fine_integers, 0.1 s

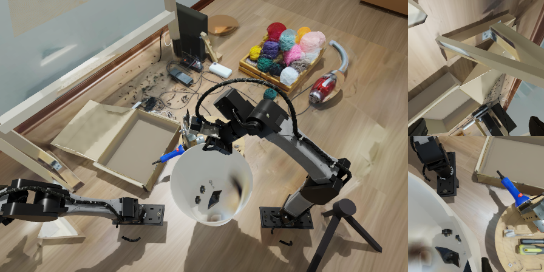R 154 27 458, -4 63 -78, 99 -6 -10, 8. L 21 728 292, 63 9 -77, 57 63 53, 93. Camera -169 21 1076, 51 2 -86, 2 -100 -1
15360,2668,45769,-18848,-17214,-5627,830,2068,72823,29219,10423,22951,4798,9320

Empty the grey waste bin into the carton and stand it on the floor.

14978,2932,46858,-18575,-16848,-5676,0,2182,72661,29323,10353,22815,4729,9320
